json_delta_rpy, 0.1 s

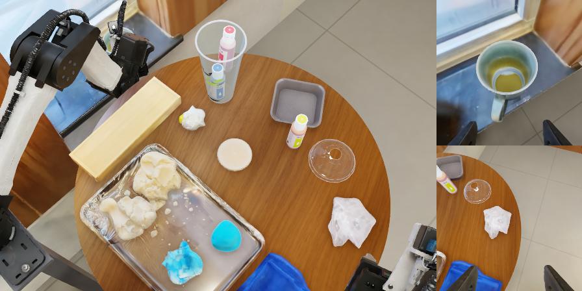R 377 -215 206, 67 23 -71, 33 -94 0, 63. L 475 562 -167, 39 68 -62, 87 -50 -1, 62. Camera 140 -116 851, 29 29 -91, 70 -72 0

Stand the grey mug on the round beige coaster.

{"right": {"grip": 0.68}}
